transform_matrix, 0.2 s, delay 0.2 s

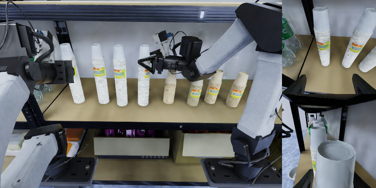R 341 22 222, 29 96 1, 96 -29 2, 58. L 213 300 221, 92 7 -39, 8 -100 0, 78. Camera -252 26 430, 84 0 -53, 1 -100 1
right matrix: -0.027 0.956 0.292 0.341 -0.005 -0.293 0.956 0.022 1.000 0.024 0.012 0.222; gripper: 0.058
left matrix: 0.385 0.080 0.919 0.213 0.034 -0.997 0.072 0.300 0.922 0.003 -0.387 0.221; gripper: 0.078

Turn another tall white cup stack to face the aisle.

right matrix: -0.017 0.953 0.303 0.349 -0.008 -0.303 0.953 0.024 1.000 0.014 0.013 0.221; gripper: 0.047
left matrix: 0.386 0.080 0.919 0.213 0.033 -0.997 0.073 0.300 0.922 0.003 -0.387 0.221
